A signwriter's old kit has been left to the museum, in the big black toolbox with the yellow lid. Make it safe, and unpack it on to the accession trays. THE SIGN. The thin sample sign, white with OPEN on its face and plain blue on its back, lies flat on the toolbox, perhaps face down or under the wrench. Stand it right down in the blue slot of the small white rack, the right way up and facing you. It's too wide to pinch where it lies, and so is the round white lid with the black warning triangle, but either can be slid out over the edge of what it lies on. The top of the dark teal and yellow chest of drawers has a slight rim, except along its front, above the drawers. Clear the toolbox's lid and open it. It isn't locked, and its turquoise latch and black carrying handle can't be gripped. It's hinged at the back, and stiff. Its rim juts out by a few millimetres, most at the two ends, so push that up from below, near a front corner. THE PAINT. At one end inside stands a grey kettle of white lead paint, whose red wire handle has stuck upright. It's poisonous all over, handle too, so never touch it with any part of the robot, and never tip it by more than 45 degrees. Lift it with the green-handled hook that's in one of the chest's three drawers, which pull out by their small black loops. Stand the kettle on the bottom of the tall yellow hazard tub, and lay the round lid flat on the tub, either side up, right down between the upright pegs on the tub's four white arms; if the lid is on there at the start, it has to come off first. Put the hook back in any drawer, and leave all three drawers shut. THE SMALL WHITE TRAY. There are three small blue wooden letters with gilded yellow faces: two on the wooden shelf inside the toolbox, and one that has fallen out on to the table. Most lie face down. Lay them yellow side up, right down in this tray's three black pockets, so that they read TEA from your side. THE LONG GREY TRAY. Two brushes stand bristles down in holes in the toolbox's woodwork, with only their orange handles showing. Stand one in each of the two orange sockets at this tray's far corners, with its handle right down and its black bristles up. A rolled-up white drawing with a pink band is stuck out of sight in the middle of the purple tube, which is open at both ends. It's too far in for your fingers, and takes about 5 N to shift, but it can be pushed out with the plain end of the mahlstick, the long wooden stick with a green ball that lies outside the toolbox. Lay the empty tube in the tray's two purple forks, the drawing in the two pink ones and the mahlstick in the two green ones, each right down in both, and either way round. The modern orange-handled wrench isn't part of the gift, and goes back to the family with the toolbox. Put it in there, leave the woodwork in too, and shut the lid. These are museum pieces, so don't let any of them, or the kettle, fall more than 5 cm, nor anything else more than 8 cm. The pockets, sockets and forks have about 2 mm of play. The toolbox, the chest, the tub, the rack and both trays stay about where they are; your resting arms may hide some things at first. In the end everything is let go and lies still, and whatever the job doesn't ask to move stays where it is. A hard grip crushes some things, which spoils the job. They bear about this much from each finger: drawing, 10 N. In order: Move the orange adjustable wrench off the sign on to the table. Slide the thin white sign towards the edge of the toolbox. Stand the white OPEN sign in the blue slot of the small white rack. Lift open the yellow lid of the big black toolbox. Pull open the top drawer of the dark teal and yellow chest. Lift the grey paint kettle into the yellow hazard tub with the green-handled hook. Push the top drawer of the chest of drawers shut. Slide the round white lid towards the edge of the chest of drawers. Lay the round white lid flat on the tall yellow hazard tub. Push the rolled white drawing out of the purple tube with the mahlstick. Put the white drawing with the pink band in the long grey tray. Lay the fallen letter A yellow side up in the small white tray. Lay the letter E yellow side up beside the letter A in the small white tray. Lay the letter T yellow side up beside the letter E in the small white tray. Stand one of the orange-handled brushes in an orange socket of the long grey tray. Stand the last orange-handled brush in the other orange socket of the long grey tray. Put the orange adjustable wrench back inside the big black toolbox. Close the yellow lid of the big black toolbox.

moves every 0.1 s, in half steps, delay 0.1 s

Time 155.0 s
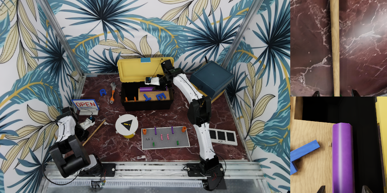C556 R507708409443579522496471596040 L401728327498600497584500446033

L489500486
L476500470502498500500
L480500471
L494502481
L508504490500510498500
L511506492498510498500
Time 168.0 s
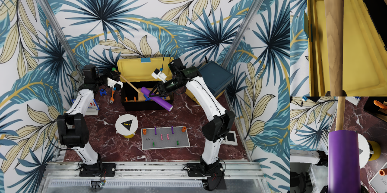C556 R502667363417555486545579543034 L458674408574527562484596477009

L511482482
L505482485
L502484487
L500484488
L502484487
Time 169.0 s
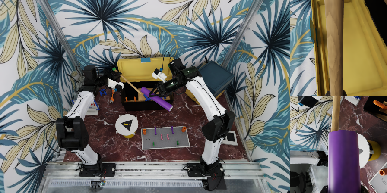C556 R502667363417555486545579543034 L459671406574525563484597480009

L500504500
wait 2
L509502492
L519502484500498500492
L528500476
L531492471
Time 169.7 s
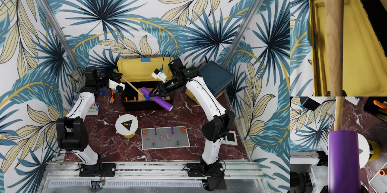C556 R502667363417555486545579543034 L462673403574527562484596478009

L527488472
L526490475
L526494477
L526494477
L528494476
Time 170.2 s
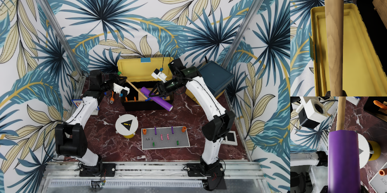C556 R502667363417555486545579543034 L469673397574526562484596479009

L528494474
L528492474
L528492474
L528492476
L528492478
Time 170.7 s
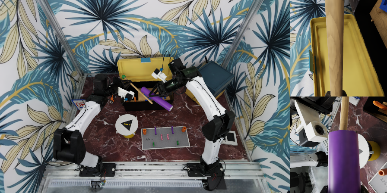C556 R502667363417555486545578543034 L476673390574527561483596478009

L526490478
L523488481
L514488489
L511488492
L511488494
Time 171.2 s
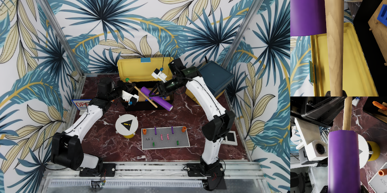C556 R503667363417555486545578543034 L481673385574527562483596478009

L511488494
L511488492
L511488492
L512488489504500497492
L509488494
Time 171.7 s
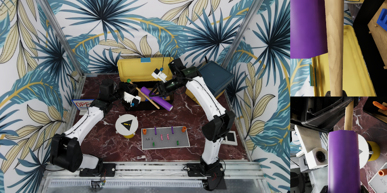C556 R502667363417555486545578543034 L483673383574527562483596478009

L504488497
L502488502
L500488502
L500488502
L500488502
L500488502
L500488502
L500490502
L500488502
L500490502
L500490502
L500490502
L502490500
L502490500
L502492500
L502492500
L502492500
L502492500
L502492500
L502494500
L502494500
L502494500
L502494500
L502494500
L500494500
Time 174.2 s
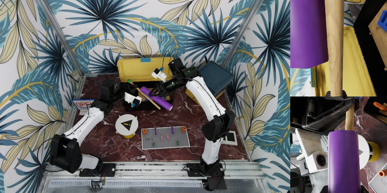C556 R502667363417554486544579543034 L484673383573527562483596478009

L486494513502506500492
L471494526502510500492
L452494544502510500492
R502504502 L437498563
R506508499497502495490 L446504556
R506510499497502495490 L444508556
R505506497497502495490 L440512559497500505492
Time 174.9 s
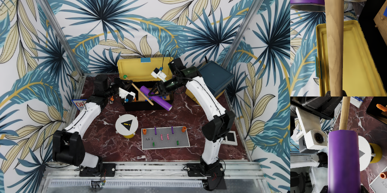C556 R502667363417554486544579543034 L475669390577522560485598483009

L449526553491498506492
R497496507 L445548554485500507492
R496492513507502505490 L443568550477502507492
R494492513507500507490 L450572545475502507492
R496492513507500507490 L445576543473502507492
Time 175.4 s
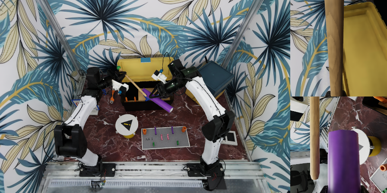C556 R503668361419556484546579540034 L466663400576516563487599490009

R496494511507500505490 L452576536473504507492
R497494507 L452574538473504507492
R498496502 L459580529471502506492
L465582521471502506492
L471580518470500504492
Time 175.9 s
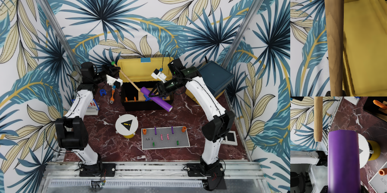C556 R502667363418555486545578543034 L459662408576516563486599492009

L467578521470500504492
L467578521470498504492
L469578520470498504492
L471580518470498504492
L471580518470498504492
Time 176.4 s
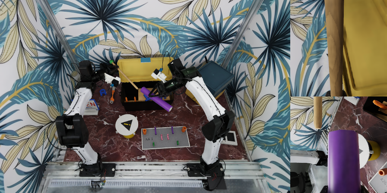C556 R502668363418555486545578543034 L456662411575516564486599493009

L471580518470498504492
L474580513470498504492
L479582508468500504492
L481582506468500502492
L483582505470500502492
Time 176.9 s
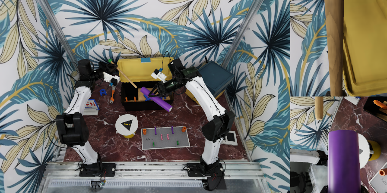C556 R502667362418555486545579543034 L454661412575516564486599493009

L483582505470500502492
L483584505470500502492
L484576503470498502492
L491558498474500501492
L498536490480500502492
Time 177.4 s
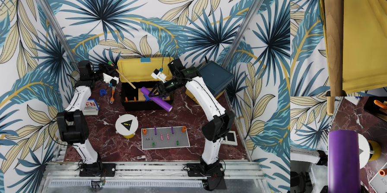C556 R502667362417555486545579543034 L452668414574520564485598487009

L500522492486500501492
L501514494490500500492
L501506496494500499492
hold
hold
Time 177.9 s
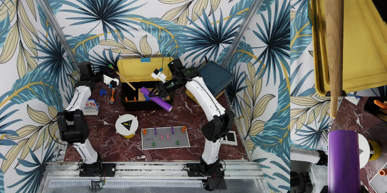C556 R502667362417555486545579543034 L452672413575526562484596479009

hold
hold
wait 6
L502490502502488502492
L502486502505476505492
L505484497505476505492
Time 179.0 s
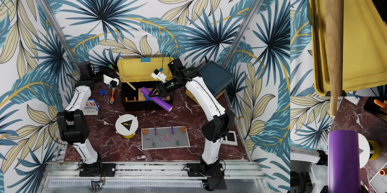C556 R502667362418555486545579543034 L451672414572526564484596478009

L510482488505482503492
L509480486504486501492
L507486486502488502492
L509492486502490502492
L509492486502494502492
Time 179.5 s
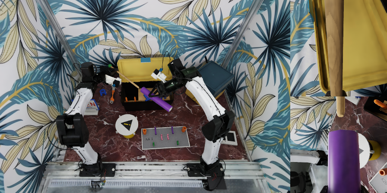C556 R502667362418555486545579543034 L453670412567526570484596479009

L506494489
L502494491
L502494491
L502494491
L502494491
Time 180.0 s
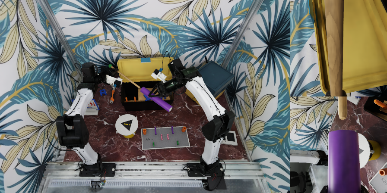C556 R502667362418555486545579543034 L454670412566527570483596479009

L502494491
L501496496
hold
hold
hold
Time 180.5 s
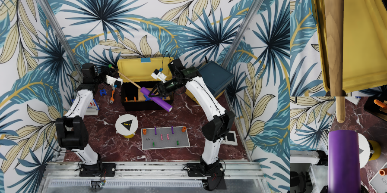C556 R502667362418555486545579543034 L454669411565526571484597480009

hold
L507502495
L512502489500498500492
L519500482
L520494480
L519490482
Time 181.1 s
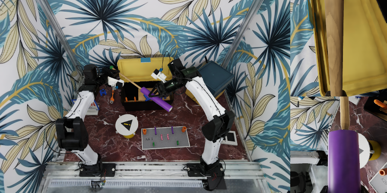C556 R502667362418555486545579543034 L457670408565527571484596479009

L517492484
L519496484
L521498482
L526498477
L528494474
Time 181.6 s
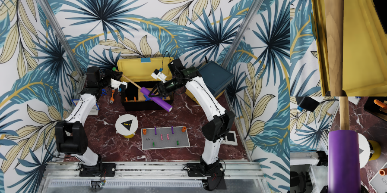C556 R502667362418555486545579543034 L462670404565527571483596479009

L529494472500496500492
L529494472
L531496471
R497502507 L540496468
R496500509 L548498464
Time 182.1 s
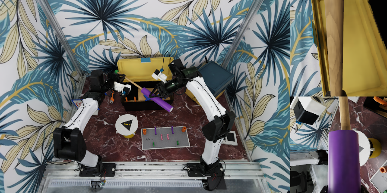C556 R503667361418555485546579541034 L466669399561527574483596479009

R494500509 L549498462
R494500509 L551500459500506498492
R494500509 L553502459500508498492
R493500507 L555502457500510498492
R493500507 L557502456498510500492
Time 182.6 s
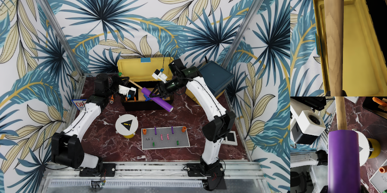C556 R503667362418555485546579541034 L472668394560526576484597479009

R495500505 L557504456498512500492
R496502503 L553506459498512500492
R501506496493500497490 L526508477
R504508491491500496490 L512506487
R504508491491500496490 L508506490
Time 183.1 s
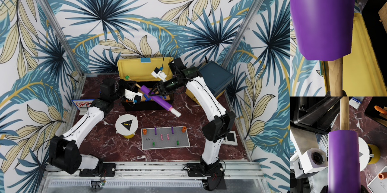C556 R502666364416554488543578545034 L482668386565525572484597481009

R505508493491500496490 L512506489
R503508493493500497490 L510504490
R501506496 L508504490
L510504490
L510506490
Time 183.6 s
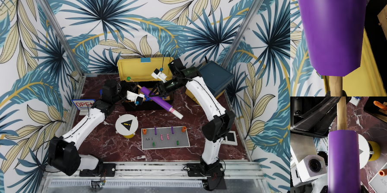C556 R502667363417554486545579543034 L485668383565525572484597481009

L505506495
L500506498
L498504500
L498504500
L498504500
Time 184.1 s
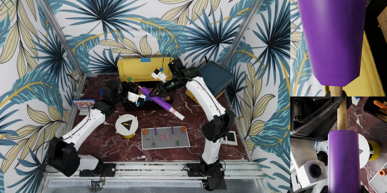C556 R502667363417554486545579543034 L486668383565525572484597480009

L498504500
L498504500
hold
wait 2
L486500513500506500492
L471498526500510500492
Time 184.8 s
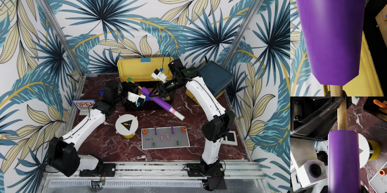C556 R502668363417555486545579542034 L486669382565526572483596479009

L456498543502510500492
L446500558502508502492
L468500543502510502492
L468498543502512502492
L464496546504512501492
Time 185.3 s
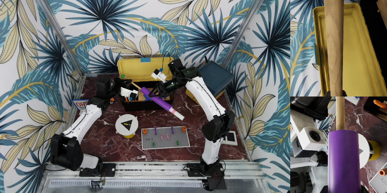C556 R502668363417554486545579542034 L475669391565527571484596478009

L467496541504510501492
L460500547502508502492
L461500549502510502492
L468498543502510502492
L461504542502508502492
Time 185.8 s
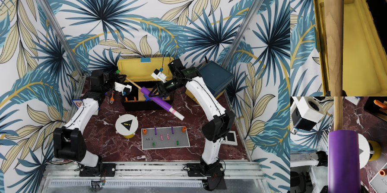C556 R502668363417554486544579542034 L464668401565526572485597479009

L469506537500508502492
L467504539500508502492
L474504532500508502492
L481506526500506502492
L484506522500506502492
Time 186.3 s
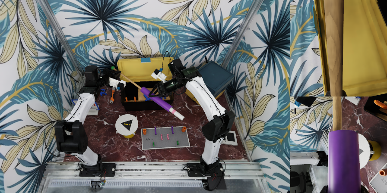C556 R502668363417554486544579542034 L458669407565526571485597479009

L484504524
L482506524
L484506522
L485508519500504502492
L485508519
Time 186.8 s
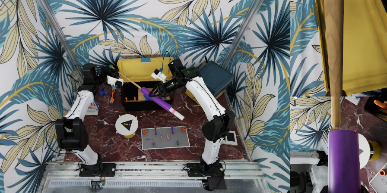C556 R502668363417554486544579542034 L455668410565526572485597479009

L487508519
L491508516
L494508513
L496508511
L498508509
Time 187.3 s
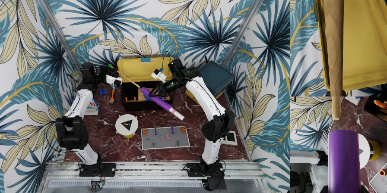C556 R502668363417554486544579542034 L453668411565526572485597479009

L498508509
L498510509
L497510507
L499506504
hold
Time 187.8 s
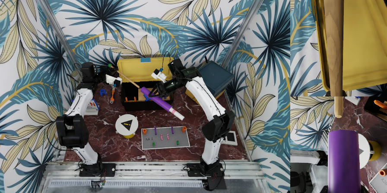C556 R502667363417554486544579542034 L453670412566526571484596479009

hold
hold
hold
hold
R516504531500522490490 L480518492478490494492
R532508561498544482490 L462536483457484488492
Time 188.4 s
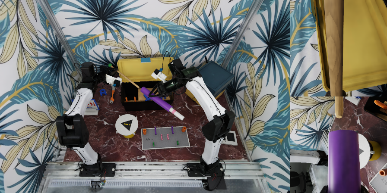C556 R502668363417555486545579542034 L453670412566527570484596479009

R548512586501566475490 L456534433433472483492
R560512606505582473490 L461524387420462477492
R561516610507592474490 L485514342414458476492
R557518613509598476490 L502504314416454478492
R552522610511600484490 L519522309419456483492
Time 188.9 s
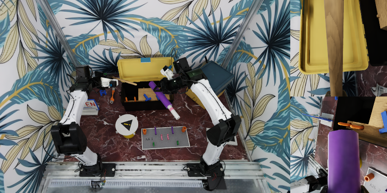C556 R512671375430568520571569515034 L446670394557547568502581442009

R550520610515602493490 L534546312420458487492
R552520600519600502490 L546564320425464494492
R555516591524596508490 L547566326433468501492
R550512570524578509490 L547564334445474509492
R543508551522560508490 L546558340456480513492
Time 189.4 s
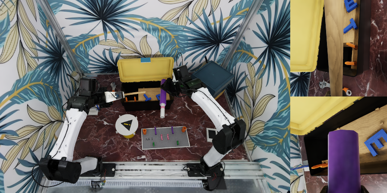C556 R523682386455572553573563476034 L460673360551568553513555417009

R524492538520538506490 L541556357465486517492
R511480533520524506490 L536556373471490518492
R500472531517514505490 L536556393474490522492
R499474527515510503490 L539558407476492523492
R498478523513506502490 L558566421473492528492
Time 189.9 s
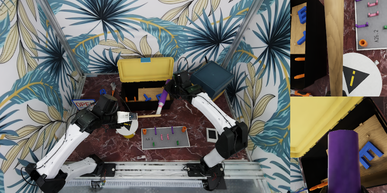C556 R526684388462569561568566468034 L475680333547580537501541409009

R498478521513506502490 L574576430470492532492
R498480519511504502490 L596594448467486539492
R498486513508502500490 L609598464469482539492
R500490508 L597608485472476536492
R499494504 L583608496476472533492
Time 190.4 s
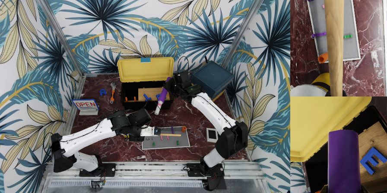C556 R526682391464566566567568470034 L497700320523596514491516402009

L572614502478470533492
L574620504478472533492
L566610505484478524492
L556596507491484514492
L526572499495490507492
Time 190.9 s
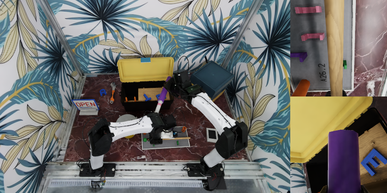C556 R526681391464565566567568470034 L510723322502600502503502400009

L507558495499494504492
R500504500 L496538491
R500504500 L488528490
R500504500 L488518490499500506492
R500504500 L488514490499500506492
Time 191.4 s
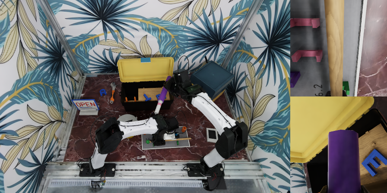C556 R526681391463565567567568471034 L514731323502600501506501400009

R500506498 L486514489500500508492
R500506498 L486514489500500508492
R500506500 L486512491500500508492
R500504498 L487510494499500506492
R500504500 L490504500
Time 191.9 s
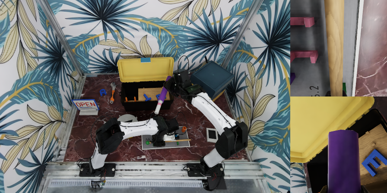C556 R526681391463565567567568471034 L513733321500600500506500400009

R500504498 L492502502
R500504498 L496498501
R500504500 L496498501
R500504500
R500504500
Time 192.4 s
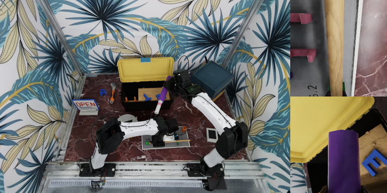C556 R526681391463565567567568471034 L512733321499600500506500400009

R500504500
R500504500
hold
hold
hold
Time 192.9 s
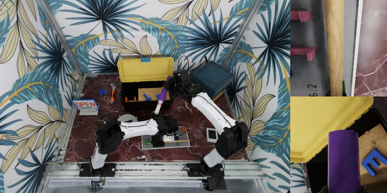C556 R526681391464566566568567470034 L512733321499600500506500400009

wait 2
L505508503
L507516505
L507516505
L509520504
L509520504
L509522502
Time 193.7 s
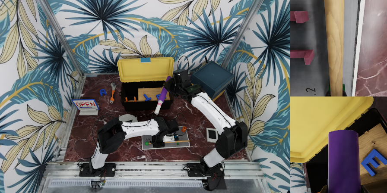C556 R526681391464566566568567470034 L512735321498600499506499400009

L504524501
L502526500
L500526500502500500492
L502520502
L505514503
